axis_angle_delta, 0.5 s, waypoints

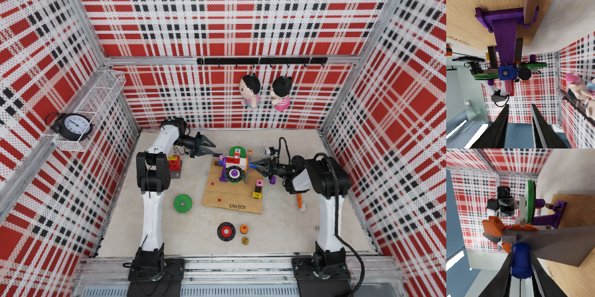R 398 -92 128, 19 98 4, 8 2 -100, 26. L 451 103 184, -10 -94 -34, 98 -15 12, 36. Camera -126 56 880, 64 0 -77, -1 -100 0

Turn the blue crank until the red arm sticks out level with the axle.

right rotation: -0.22 -0.23 -0.95 0.1; gripper: 2.3
left position: 0.9 1.0 -2.8; rotation: 0.73 -0.68 0.04 11.2; gripper: 3.6
